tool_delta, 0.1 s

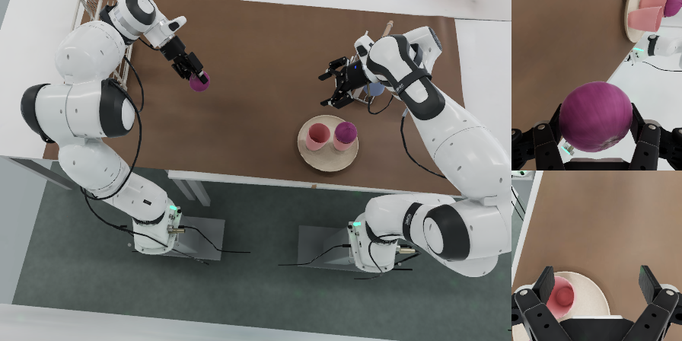R 210 941 562, -68 73 0, 0 -1 100, 87. L -181 1007 634, 58 62 -53, 55 -78 -31, 68. Camera 1193, 1 95 31, 100 -1 0

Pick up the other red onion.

R545573534500543502501 L564561509455517510460
